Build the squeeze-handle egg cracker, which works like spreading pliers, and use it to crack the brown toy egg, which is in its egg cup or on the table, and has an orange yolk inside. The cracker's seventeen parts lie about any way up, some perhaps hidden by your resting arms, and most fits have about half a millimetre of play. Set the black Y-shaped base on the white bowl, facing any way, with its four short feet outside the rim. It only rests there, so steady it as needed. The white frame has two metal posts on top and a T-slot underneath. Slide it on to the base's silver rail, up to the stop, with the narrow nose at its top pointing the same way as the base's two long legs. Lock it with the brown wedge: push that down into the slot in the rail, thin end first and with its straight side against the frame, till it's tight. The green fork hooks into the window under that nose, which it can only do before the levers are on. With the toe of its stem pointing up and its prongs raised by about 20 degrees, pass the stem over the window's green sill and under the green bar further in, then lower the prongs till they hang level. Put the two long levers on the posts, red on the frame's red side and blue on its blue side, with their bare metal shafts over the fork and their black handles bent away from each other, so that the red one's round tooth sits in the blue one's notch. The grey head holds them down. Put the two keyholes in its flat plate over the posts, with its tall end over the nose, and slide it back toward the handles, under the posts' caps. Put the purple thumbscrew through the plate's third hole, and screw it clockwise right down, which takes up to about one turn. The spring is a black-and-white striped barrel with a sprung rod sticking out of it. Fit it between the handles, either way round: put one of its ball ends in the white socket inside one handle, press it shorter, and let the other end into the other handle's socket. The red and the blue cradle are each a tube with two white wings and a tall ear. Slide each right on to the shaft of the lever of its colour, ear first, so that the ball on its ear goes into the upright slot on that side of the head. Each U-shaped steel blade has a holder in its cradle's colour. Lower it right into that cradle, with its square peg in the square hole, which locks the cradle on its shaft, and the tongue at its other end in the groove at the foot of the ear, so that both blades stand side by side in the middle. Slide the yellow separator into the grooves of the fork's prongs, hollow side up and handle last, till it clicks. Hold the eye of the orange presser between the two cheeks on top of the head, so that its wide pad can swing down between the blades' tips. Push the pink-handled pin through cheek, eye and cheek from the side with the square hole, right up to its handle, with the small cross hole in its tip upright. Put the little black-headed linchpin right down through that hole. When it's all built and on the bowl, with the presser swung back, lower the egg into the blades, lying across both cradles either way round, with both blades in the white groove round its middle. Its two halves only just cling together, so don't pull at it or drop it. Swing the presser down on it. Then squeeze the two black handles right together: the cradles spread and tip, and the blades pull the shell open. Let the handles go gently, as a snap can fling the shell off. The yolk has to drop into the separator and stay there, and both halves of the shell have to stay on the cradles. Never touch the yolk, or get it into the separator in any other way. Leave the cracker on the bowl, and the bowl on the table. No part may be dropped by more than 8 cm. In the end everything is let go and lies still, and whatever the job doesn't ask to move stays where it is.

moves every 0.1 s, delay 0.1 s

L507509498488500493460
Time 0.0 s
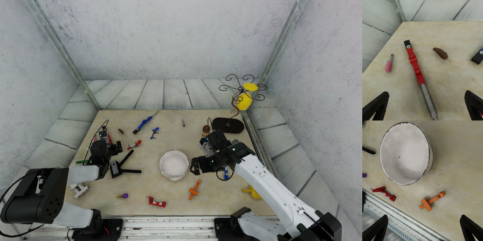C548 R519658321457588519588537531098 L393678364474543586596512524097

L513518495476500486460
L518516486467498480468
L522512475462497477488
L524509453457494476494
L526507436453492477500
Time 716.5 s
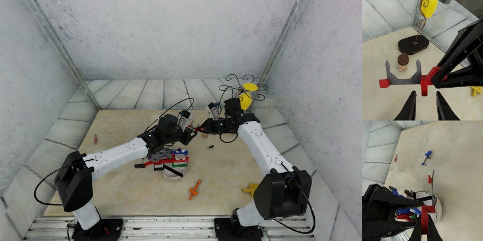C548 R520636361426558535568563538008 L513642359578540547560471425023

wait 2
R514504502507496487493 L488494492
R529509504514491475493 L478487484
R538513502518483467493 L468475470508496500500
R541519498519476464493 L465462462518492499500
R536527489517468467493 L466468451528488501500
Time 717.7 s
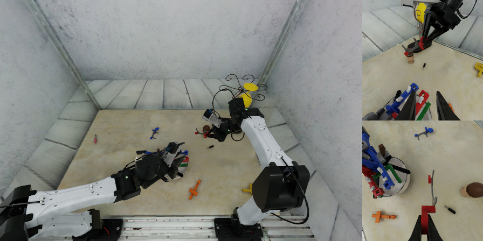C548 R530644355438575522544510589008 L497642325571528564566506425023

R470506446511456521493 L508542470524501514500
R465498444511459529493 L514549471521504514500
R462495452508470527493 L518554472518508512500
R462493461506480523493 L519556472515510511500
R472492473503489516493 L514532483511507505500
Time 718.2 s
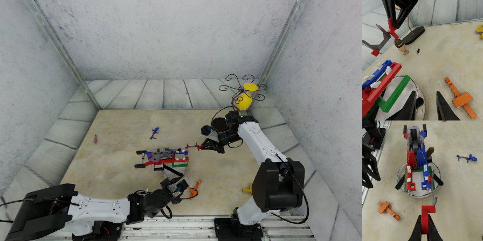C548 R520648339418558496496500600008 L501667310571530564552539424023

R485489485502495510493 L509507493508504499500
R495489494501499506493 L505488501506501494500
R498493494498500504493 L503489502504500495500
R500494493497500503493 L501496501502499498500
R501495492497501502493
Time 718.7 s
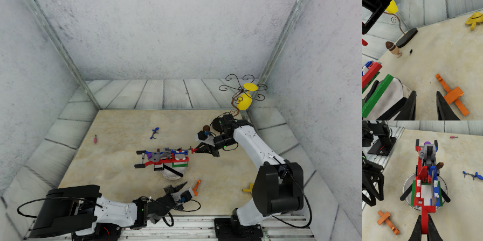C548 R514647336414550493488494599008 L504671306574527562547545424023

R501496492496501502493
R500496492496501502493
R500496491495501502493
R501496491495501502493
R501496491495501502493
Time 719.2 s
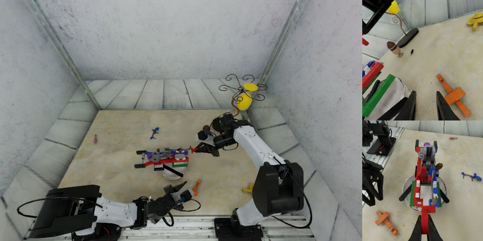C548 R514647336414550493488492599008 L504671307573526563548546425023

R501496491495501502493
R501497491495501501493 L500503500
R501497491495501501493 L500503500
R501497491495501501493
R501497491495501501493
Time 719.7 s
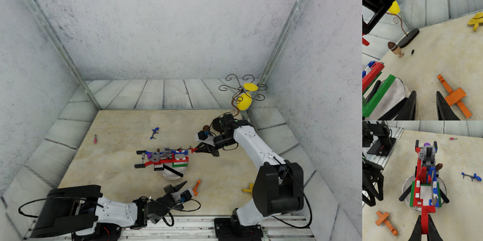C548 R514647336413550493488492599008 L504671307573526563548546425023

R501497491495501501493
R501497491495501501493
R501497492495500501493
R500499495496500501493
R500499497497500501493
hold
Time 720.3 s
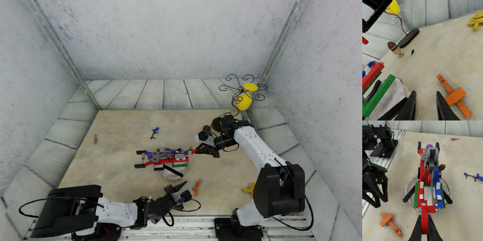C548 R514646334413549492488495599008 L504671307573526563548546425023

hold
hold
R498504500497501501493
R495508501497501501493
R493510502496501502493
